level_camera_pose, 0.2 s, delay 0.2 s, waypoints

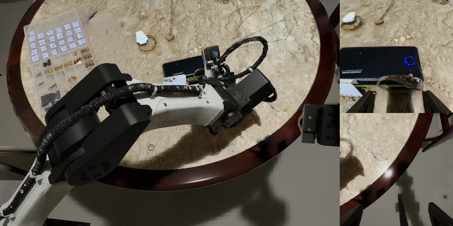R 275 446 192, 6 88 48, 99 -1 -11, 89. L 57 546 375, -20 51 84, 98 2 21, 69. Camera 568, -6 89 45, 100 7 0
R569611298506588548599499489089 L514636344480551584598502521069

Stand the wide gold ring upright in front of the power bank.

R569611298506587548599499489090 L503629333490573567599500515056
